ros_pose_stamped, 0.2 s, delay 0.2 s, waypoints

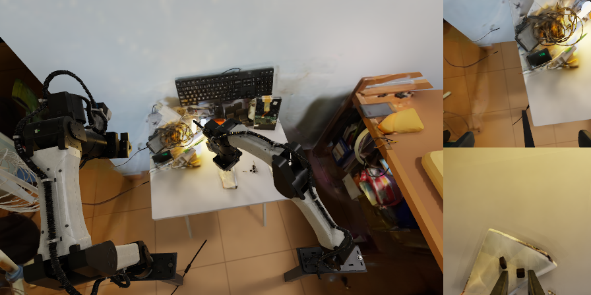R 351 16 25, 0 -1 -100, 68 -74 1, 19. L 275 355 301, 47 -1 -88, 1 -100 2, 94. Camera -106 37 848, 56 0 -83, -3 -100 -2
right_pose: {position: {x: 0.3507, y: 0.0155, z: 0.0253}, orientation: {x: 0.932, y: 0.363, z: -0.002, w: 0.004}}
right_gripper: {position: 0.0189}
left_pose: {position: {x: 0.2747, y: 0.3546, z: 0.3011}, orientation: {x: 0.971, y: 0.005, z: 0.240, w: 0.008}}
left_gripper: {position: 0.0940}

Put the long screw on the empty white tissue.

right_pose: {position: {x: 0.3525, y: 0.0097, z: 0.0491}, orientation: {x: 0.932, y: 0.363, z: -0.003, w: 0.003}}
right_gripper: {position: 0.0172}
left_pose: {position: {x: 0.2747, y: 0.3545, z: 0.3013}, orientation: {x: 0.971, y: 0.005, z: 0.240, w: 0.008}}
